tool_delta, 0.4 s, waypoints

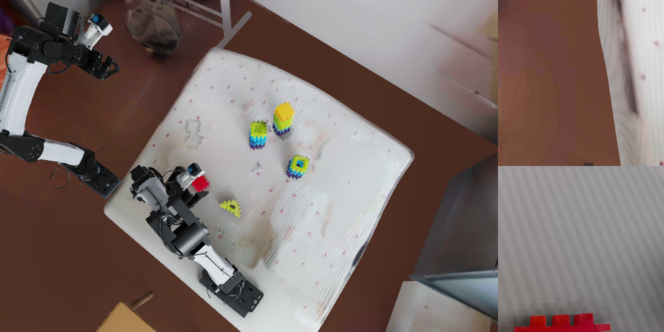R -170 1190 321, 64 67 38, 55 -5 -83, 82. L -421 919 616, 29 88 39, 80 0 -60, 94. Camera 1234, 0 95 31, 100 0 0

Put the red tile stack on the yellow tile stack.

R482488519506500501499 L500500500500500500501
